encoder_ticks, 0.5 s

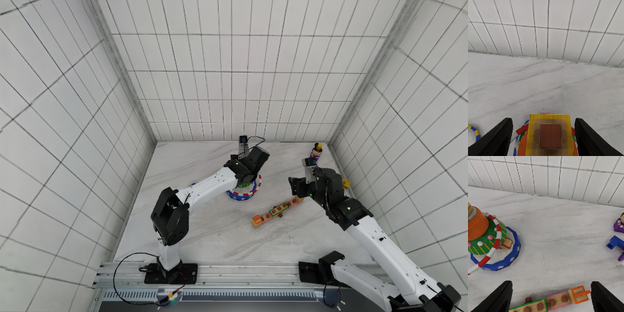R joints 30 53 51 -29 9 7, 296 -202 258, 83 20 -52, 22 -98 -2, 73. L joints -48 106 94 -32 -46 -35, 412 29 254, 86 12 -49, 13 -99 -1, 56. Camera -129 61 893, 65 0 -76, 0 -100 0
2388,2648,2623,1713,2154,2122,73,1503,3255,3114,1679,1524,1647,56

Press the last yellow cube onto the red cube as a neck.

2388,2648,2623,1713,2154,2122,73,1505,3262,3110,1687,1531,1650,56
